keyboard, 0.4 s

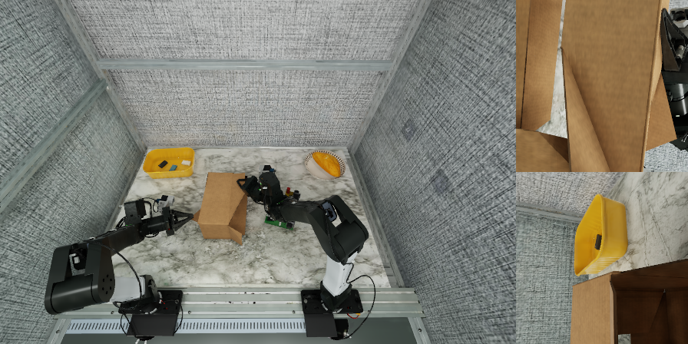R -69 713 529, -71 29 65, 38 92 1, 2. L -254 741 387, 90 21 39, 19 -98 9, 0. Camera 873, 0 78 63, 100 0 0

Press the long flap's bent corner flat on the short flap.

R> x2 L> d23 f14 s4 k1 q2
